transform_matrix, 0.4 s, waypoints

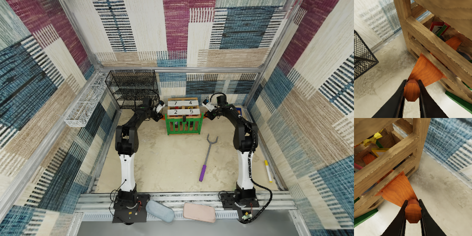R 566 -186 94, 46 47 -75, 71 -70 0, 22. L 560 171 96, 48 -45 -75, -69 -73 -1, 22. Camera -124 30 897, 64 1 -77, -1 -100 -2
right matrix: 0.528 0.711 0.465 0.566 0.534 -0.703 0.469 -0.186 0.661 0.001 -0.751 0.094; gripper: 0.022
left matrix: 0.543 -0.689 0.481 0.560 -0.524 -0.725 -0.447 0.171 0.657 -0.009 -0.754 0.096; gripper: 0.022

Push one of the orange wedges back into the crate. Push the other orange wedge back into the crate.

right matrix: 0.511 0.721 0.469 0.561 0.533 -0.693 0.486 -0.171 0.675 0.001 -0.738 0.096; gripper: 0.019
left matrix: 0.528 -0.700 0.481 0.559 -0.513 -0.714 -0.477 0.163 0.677 0.005 -0.736 0.095; gripper: 0.019
